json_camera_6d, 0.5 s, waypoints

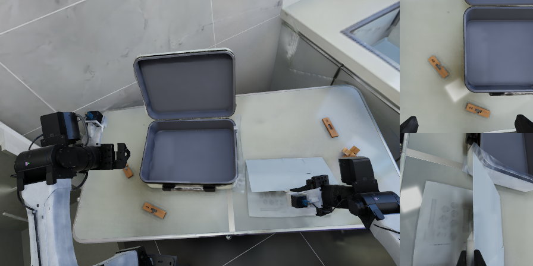R 285 178 701, -56 12 82, -7 -99 10, 9. L -253 62 670, 16 2 99, 99 -3 -16, 95. Camera 874, -14 -50 -85
{"right": {"position": [0.285, 0.178, 0.701], "rotation": [-0.829, 0.002, -0.559, -0.069, -0.993, 0.098], "gripper": 0.009}, "left": {"position": [-0.253, 0.062, 0.670], "rotation": [-0.021, -0.999, 0.026, 0.987, -0.025, -0.160], "gripper": 0.095}}

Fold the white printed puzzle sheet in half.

{"right": {"position": [0.299, 0.257, 0.764], "rotation": [-0.834, 0.025, -0.552, -0.082, -0.994, 0.079], "gripper": 0.000}, "left": {"position": [-0.253, 0.061, 0.670], "rotation": [-0.021, -0.999, 0.026, 0.987, -0.025, -0.160], "gripper": 0.095}}
